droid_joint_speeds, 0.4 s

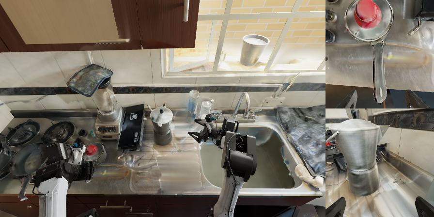R joints -15 119 62 29 -78 -27, 460 -196 312, 44 89 -9, 90 -44 -1, 95. L joints 27 51 48 -61 10 19, 197 306 337, 45 3 -89, 9 -100 1, 66. Camera -116 -62 1043, 70 4 -71, 2 -100 -3

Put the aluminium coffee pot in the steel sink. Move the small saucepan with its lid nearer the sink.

[0.23, 0.37, -0.01, 1.14, -0.10, 0.75, 0.00, -0.11, 0.21, -0.30, 0.53, -0.07, -0.13, 0.31]
